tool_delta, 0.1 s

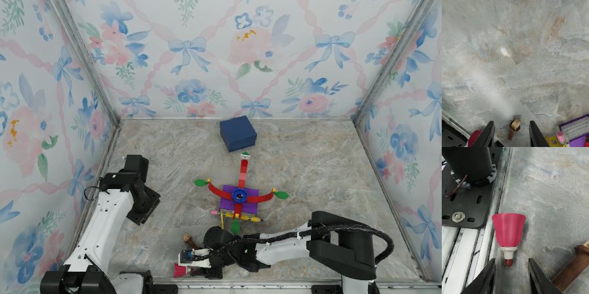R -87 858 200, -74 66 -8, -11 0 99, 36. L -228 757 338, 1 99 16, 52 -14 84, 38. Camera 881, 0 78 62, 100 0 0

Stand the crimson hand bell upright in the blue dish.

R494497509499497502499 L500500500500500500501
